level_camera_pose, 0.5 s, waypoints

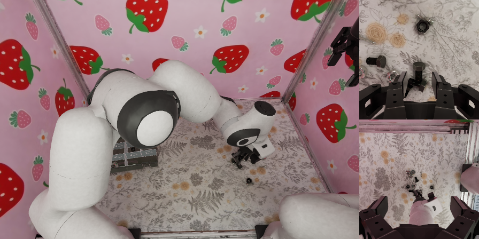R 429 347 445, 0 100 0, 3 0 -100, 85. L 256 791 429, 0 100 0, -89 0 -46, 34. Camera 866, -2 77 64, 100 2 0
R607587361500600500503500400085 L564698357500600500411500454034

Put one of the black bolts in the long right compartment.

L564711357500600501410500457034
